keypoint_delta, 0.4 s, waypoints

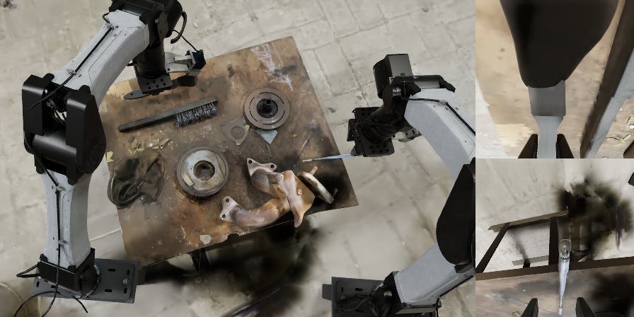R 268 790 274, -17 98 -3, 13 -1 -99, 32. L -183 783 409, -14 99 -2, 31 2 -95, 17. Camera 844, 1 96 29, 100 -1 0

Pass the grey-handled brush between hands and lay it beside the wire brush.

R501498495507501502507500493 L494501492483496503493498471
